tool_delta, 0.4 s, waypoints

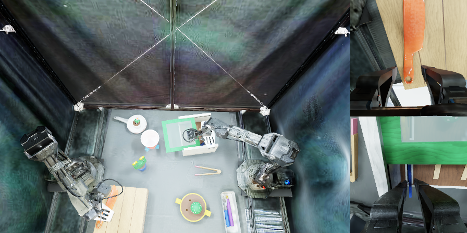R 199 1129 386, 4 100 -8, -14 9 99, 9. L -321 1085 22, -1 100 -1, 95 1 -31, 41. Camera 1220, 2 90 43, 100 -2 0

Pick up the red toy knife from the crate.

R500500500500500500501 L502500538500500500501
